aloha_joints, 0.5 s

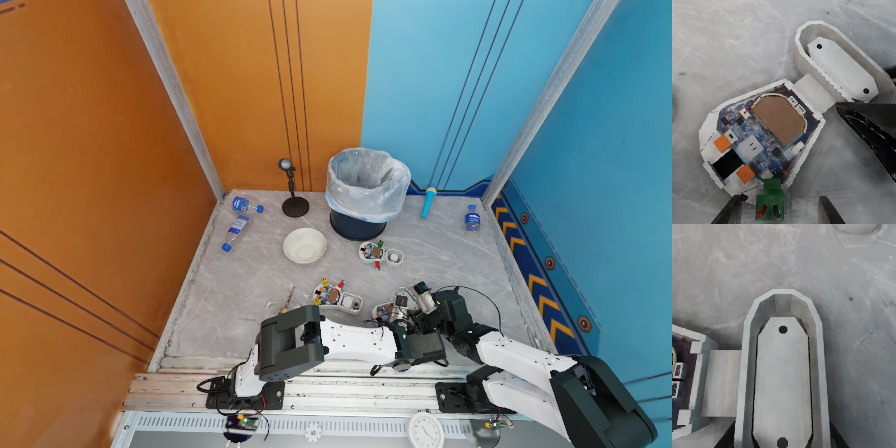R joints 24 64 10 7 -4 -5, 236 -184 15, 60 35 -72, 52 -86 1, 42. L joints -81 116 79 -38 -38 -66, 167 -98 53, 64 -12 -76, -17 -99 1, 43. Camera -119 75 865, 64 0 -77, 1 -100 1
[-1.419, 2.020, 1.384, -0.659, -0.662, -1.155, 0.46, 0.424, 1.109, 0.180, 0.124, -0.076, -0.092, 0.45]

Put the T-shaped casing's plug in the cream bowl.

[-1.406, 2.039, 1.362, -0.621, -0.654, -1.135, 0.46, 0.424, 1.111, 0.175, 0.084, -0.074, -0.106, 0.00]
